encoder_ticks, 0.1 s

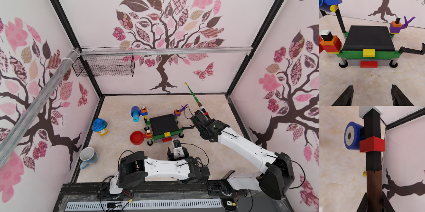R joints 35 76 60 -53 50 -3, 295 -259 201, 62 -51 -60, 16 -66 73, 20. L joints -86 114 89 -78 -64 -108, 172 -26 163, 89 17 -43, 20 -98 4, 56. Camera -125 60 888, 64 -1 -77, -3 -100 -1
2442,2913,2729,1450,2618,2015,20,1065,3350,3061,1163,1320,825,56

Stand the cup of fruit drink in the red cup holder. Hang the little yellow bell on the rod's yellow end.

2520,3009,2826,1330,2631,2163,0,1069,3284,2992,1110,1341,780,56
